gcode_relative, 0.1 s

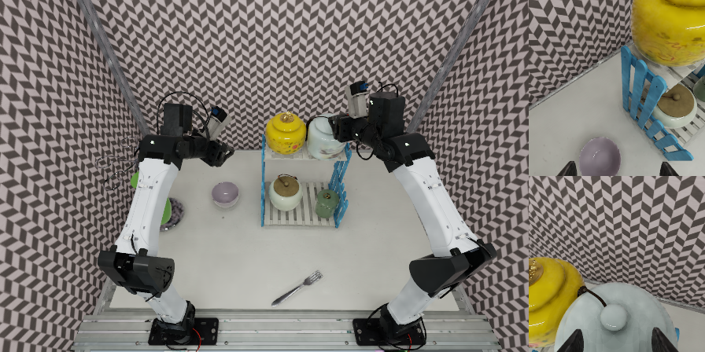R 467 -149 424, 88 29 -36, 31 -95 0, 49. L 419 186 355, 64 -49 -60, -63 -77 -4, 59. Camera -130 65 882, 64 0 -77, 0 -100 0

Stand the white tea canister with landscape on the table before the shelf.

T1 G91 G1 X3.0 Y1.0 Z-2.8 A0.0 B0.0 C0.0 S50.2
T2 G91 G1 X0.0 Y0.0 Z0.0 A0.0 B0.0 C0.0 S60.4
